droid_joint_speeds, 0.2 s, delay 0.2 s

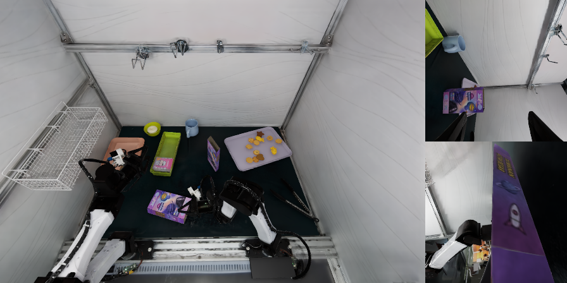R joints 53 122 31 79 -42 84, 155 92 65, -10 98 -15, -2 -15 -99, 2. L joints -3 48 32 12 24 -81, 317 225 303, 89 -44 -6, 0 -14 99, 70. Camera -125 -41 927, 63 -2 -78, -2 -100 1

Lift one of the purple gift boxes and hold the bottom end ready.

[-0.10, -0.36, -0.05, -0.16, 0.20, 0.09, 1.00, 0.00, 0.00, 0.00, 0.00, 0.00, 0.00, 0.25]
